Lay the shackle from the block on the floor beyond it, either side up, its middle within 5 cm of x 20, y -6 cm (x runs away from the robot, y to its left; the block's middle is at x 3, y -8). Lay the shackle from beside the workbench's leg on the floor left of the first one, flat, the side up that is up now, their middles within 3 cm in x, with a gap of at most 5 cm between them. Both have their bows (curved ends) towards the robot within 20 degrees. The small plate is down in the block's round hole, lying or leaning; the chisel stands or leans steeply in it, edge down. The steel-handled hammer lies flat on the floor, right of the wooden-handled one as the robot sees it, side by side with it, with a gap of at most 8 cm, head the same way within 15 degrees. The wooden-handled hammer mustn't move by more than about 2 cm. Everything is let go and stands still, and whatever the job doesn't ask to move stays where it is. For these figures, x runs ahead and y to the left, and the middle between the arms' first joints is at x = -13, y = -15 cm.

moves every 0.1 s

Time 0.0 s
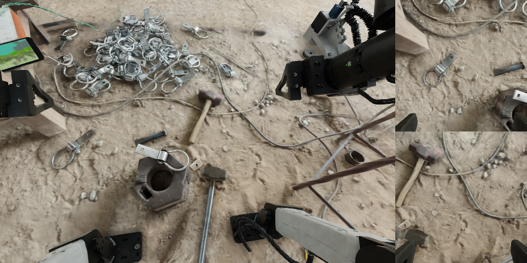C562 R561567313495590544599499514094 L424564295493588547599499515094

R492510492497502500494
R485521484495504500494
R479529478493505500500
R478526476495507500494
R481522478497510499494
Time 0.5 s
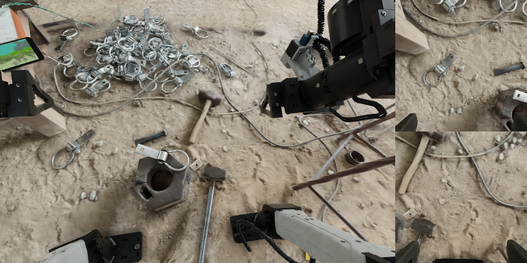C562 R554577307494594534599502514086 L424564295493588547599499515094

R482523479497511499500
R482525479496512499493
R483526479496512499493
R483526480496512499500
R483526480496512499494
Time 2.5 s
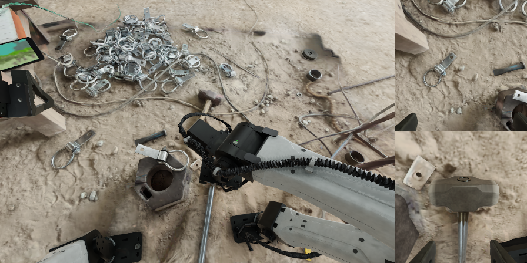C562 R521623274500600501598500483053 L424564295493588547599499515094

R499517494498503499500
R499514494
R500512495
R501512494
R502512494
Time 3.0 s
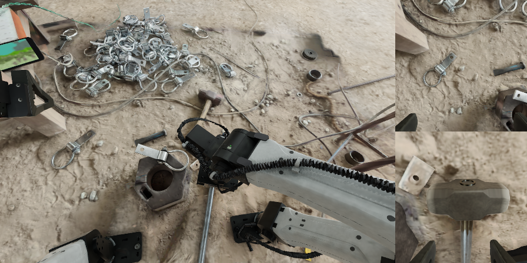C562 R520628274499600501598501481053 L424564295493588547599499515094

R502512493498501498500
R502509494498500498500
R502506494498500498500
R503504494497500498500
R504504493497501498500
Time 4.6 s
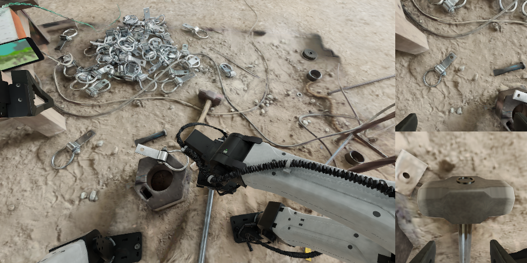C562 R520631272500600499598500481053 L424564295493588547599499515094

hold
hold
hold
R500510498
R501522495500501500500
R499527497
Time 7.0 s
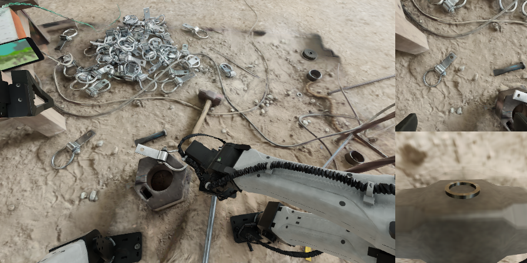C562 R523638268505600495598495480017 L424564295493588547599499515094

R491463509505500505490
R493475508504500504490
R495480506504500503490
R493480508504500504490
R491480509505500505490
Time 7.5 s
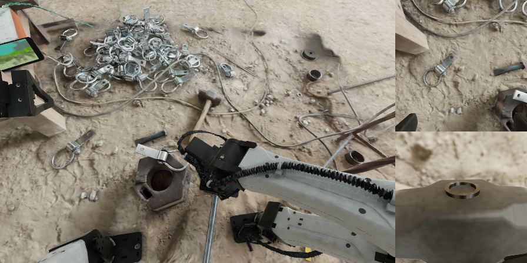C562 R523634268504600495598495480017 L424564295493588547599499515094

R491482509505500505490
R492487508504500504490
R497494505
R500499503
hold
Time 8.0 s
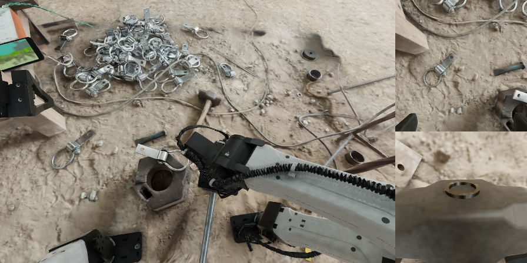C562 R521630270500600498598499480017 L424564295493588547599499515094

R500501502
R499501502
R499501502
R504500516501500500490
R509499530501502499490
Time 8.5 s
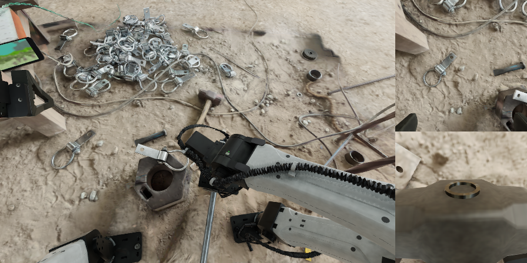C562 R522629272501600498598499479017 L424564295493588547599499515094

R513498541
R509500531
R510501530500497498490
R511502532500498498490
R512501540
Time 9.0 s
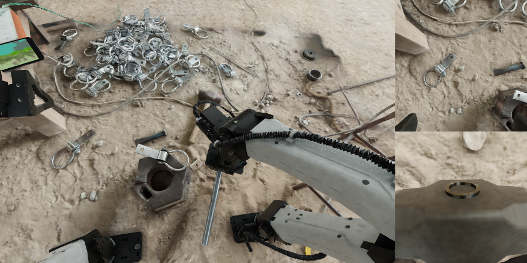C562 R526628284502600499597497474017 L424564295493588547599499515094

R509501531
R509501531500498499490
R510501533
R512501541500499499490
R510501531
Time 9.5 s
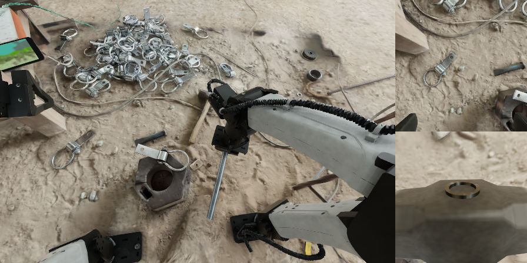C562 R532628298504600499596496471017 L424564295493588547599499515094

R510501531500499499490
R511502533499499499490
R513502541499500499490
R511502532
R511501529500500499490
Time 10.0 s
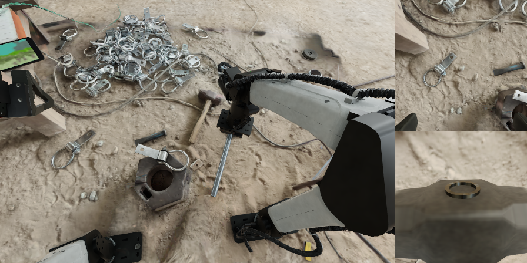C562 R537627313506600500594495468017 L424564295493588547599499515094

R512501530499500499490
R515502539499501499490
R513503531
R513502530500500498490
R513501530499500498490
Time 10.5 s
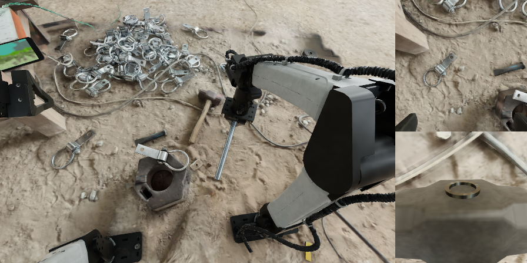C562 R541626325507600500594493465017 L424564295493588547599499515094

R515501539499501498490
R514502531
R515506527
R514510522499500498490
R512512524498500499490
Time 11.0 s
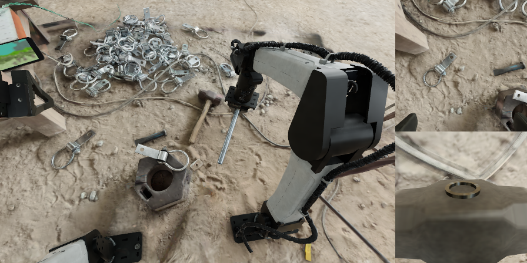C562 R546627337508600500593492463017 L424564295493588547599499515094

R512512525499501499490
R509513516
R506514508
R504515503
R503516503
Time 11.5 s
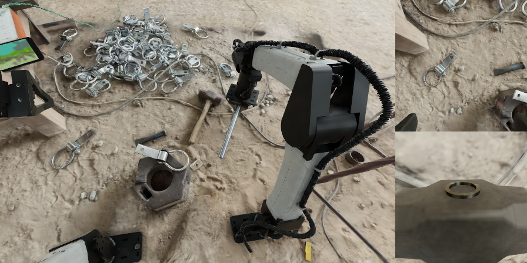C562 R548630342509600498592491462017 L424564295493588547599499515094

R503518504
R503520504
R503521504
R503521503
R504519501
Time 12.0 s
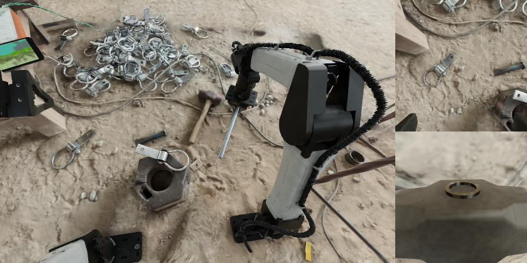C562 R548632343509600499592491462017 L424564295493588547599499515094

R504517500
R504515500
R504514500
R504514499
R504514499
R503512500
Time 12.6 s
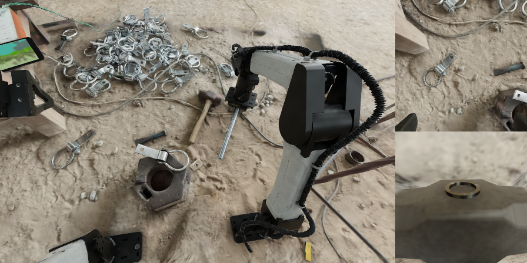C562 R548635342509600498592491462017 L424564295493588547599499515094

R502508501
R501503501
hold
hold
R500500501501500499522 L510511504496507502495
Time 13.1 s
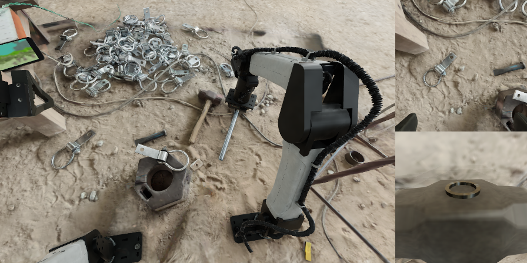C562 R549636342509600497592491463017 L424564295493588547599499515094

R500499501501500499522 L519521508492514505495
R499499500501500500516 L527531511489519507492
R496499498 L527535514488522509495
R496485497 L521532514490520509493
R496470495 L517528514492518509495
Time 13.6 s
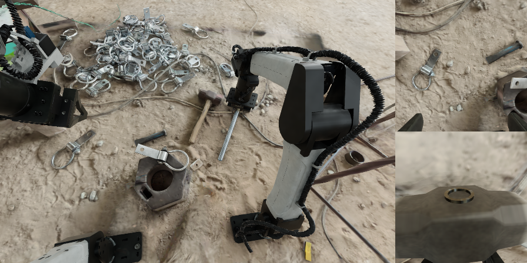C562 R550635344511599500592490462037 L435575298499594535599505490082

R496459494 L514523513493516508500
R499452484 L515523512493516508495
R502452469495500502500 L516524512492516508495
R504457460493500501500 L516525510492516508500
R506464453492500501500 L516525510492516507494
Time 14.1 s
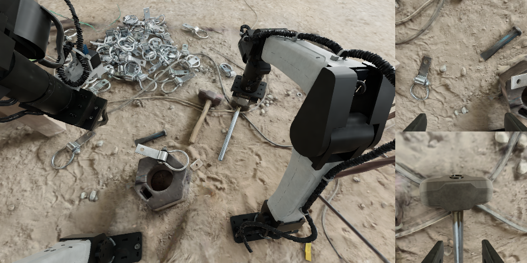C562 R550618343510599508592493462037 L443584302498596526595511469074

R507471448491500501500 L516525510492516507495
R508477443489500501500 L516525509492516507500
R509479442489500501500 L517526509491516508495
R509480442489499501500 L517527508491516508495
R508480443490499501500 L517526508491516508500
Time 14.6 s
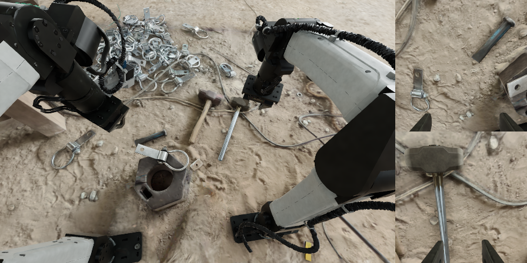C562 R554606329510599508592494461037 L451592306495598517586513450066

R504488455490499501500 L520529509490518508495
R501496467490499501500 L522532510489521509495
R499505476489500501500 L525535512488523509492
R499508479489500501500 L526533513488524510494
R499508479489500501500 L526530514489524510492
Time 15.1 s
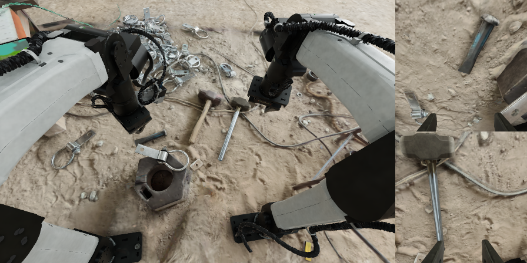C562 R555602324510599508592493462037 L461606309489599504569510428055

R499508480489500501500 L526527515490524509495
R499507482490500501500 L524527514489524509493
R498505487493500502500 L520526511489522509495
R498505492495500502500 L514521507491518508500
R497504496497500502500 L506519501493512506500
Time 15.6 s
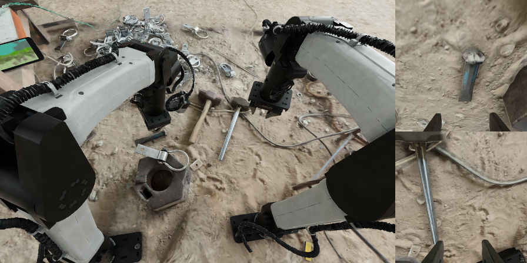C562 R555603320510599501592491462037 L471618315481598497547506412047

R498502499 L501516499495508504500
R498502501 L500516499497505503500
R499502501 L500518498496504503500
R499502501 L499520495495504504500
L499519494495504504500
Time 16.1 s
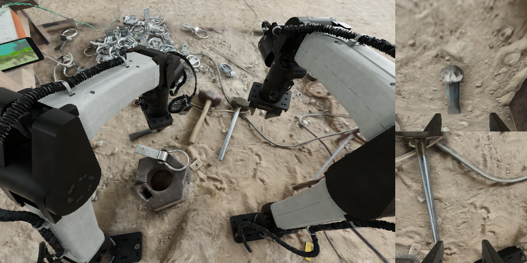C562 R555604319509600499592491462037 L472621317481598498544507411047

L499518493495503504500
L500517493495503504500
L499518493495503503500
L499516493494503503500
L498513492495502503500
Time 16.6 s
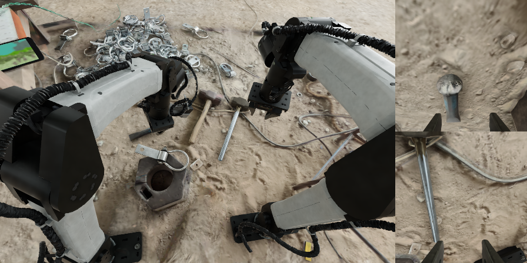C562 R555604319509600499592491463037 L472625317480598498543507410047

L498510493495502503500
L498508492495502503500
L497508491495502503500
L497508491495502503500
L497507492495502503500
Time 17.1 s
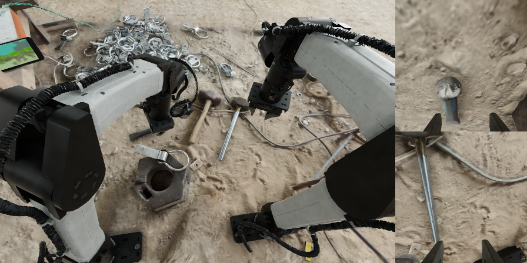C562 R555604319509600499592491463037 L472626317479598497542506410047

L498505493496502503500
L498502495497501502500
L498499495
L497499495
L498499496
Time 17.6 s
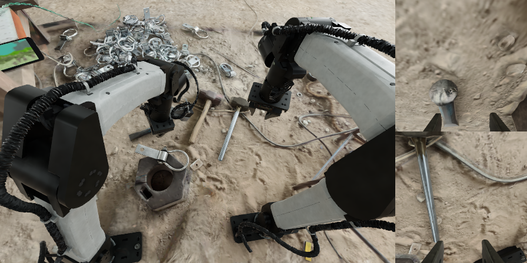C562 R555604319509600499592491463037 L472627316478597495541505409047

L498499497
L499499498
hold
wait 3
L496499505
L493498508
